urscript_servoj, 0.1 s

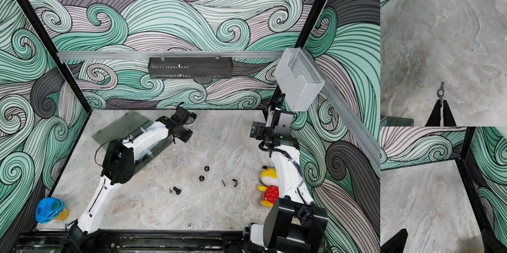R joints -14 78 66 -27 -3 -2, 400 -400 245, 76 -15 -64, -20 -98 0, 92. L joints -36 145 130 -43 -4 4, 502 -51 73, 46 -27 -85, -61 -79 -8, 3. Camera -109 -85 866, 64 1 -76, 1 -100 -1
servoj([-0.2505, 1.3664, 1.1485, -0.4665, -0.0442, -0.0317]) # right
rq_move(0) # right
servoj([-0.6267, 2.5394, 2.2620, -0.7460, -0.0669, 0.0656]) # left
rq_move(246) # left

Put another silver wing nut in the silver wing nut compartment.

servoj([-0.5580, 2.4459, 2.2563, -0.8598, -0.0966, 0.1329]) # left
rq_move(255) # left
